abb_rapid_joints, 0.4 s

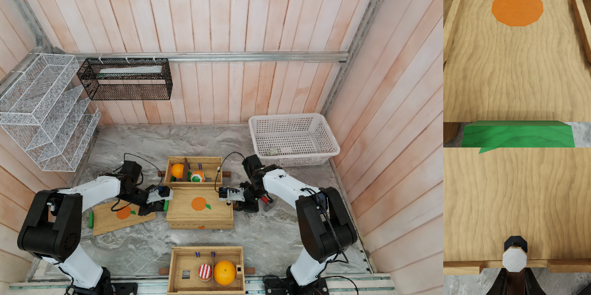R joints 21 96 59 -44 -22 -66, 270 -134 52, -1 41 -91, 100 -2 -2, 16. L joints -10 97 53 -37 44 78, 275 139 51, -2 -70 -71, -100 2 1, 16. Camera -119 -62 882, 63 -1 -77, -2 -100 0
T_ROB_R: MoveAbsJ [21.0,95.8,58.7,-44.1,-22.2,-66.3], vmax, fine, tool0;
T_ROB_R: g_MoveTo 15.9;
T_ROB_L: MoveAbsJ [-9.7,97.2,53.1,-37.3,44.3,77.8], vmax, fine, tool0;
T_ROB_L: g_MoveTo 15.9;

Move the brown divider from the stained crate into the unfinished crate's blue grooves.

T_ROB_R: MoveAbsJ [21.0,96.0,58.3,-42.6,-22.5,-66.2], vmax, fine, tool0;
T_ROB_R: g_MoveTo 36.3;
T_ROB_L: MoveAbsJ [-9.8,97.6,52.8,-35.3,44.2,77.1], vmax, fine, tool0;
T_ROB_L: g_MoveTo 35.6;
